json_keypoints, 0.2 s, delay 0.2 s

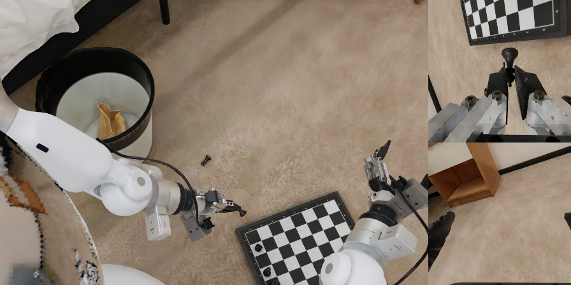R 669 -69 315, 96 23 -16, 16 -92 -37, 101. L 405 137 117, 61 -45 -65, -51 40 -76, 9. Camera 122 -76 1142, 32 32 -89, 71 -70 0
{"right": {"points": [553.8, -96.0, 333.9, 659.7, -13.3, 337.2, 678.6, -124.2, 292.7]}, "left": {"points": [331.3, 190.6, 194.8, 397.5, 142.7, 105.7, 412.5, 131.0, 128.0]}}

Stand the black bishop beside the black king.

{"left": {"points": [318.2, 127.7, 216.5, 379.4, 84.0, 122.5, 381.7, 67.6, 133.7]}}
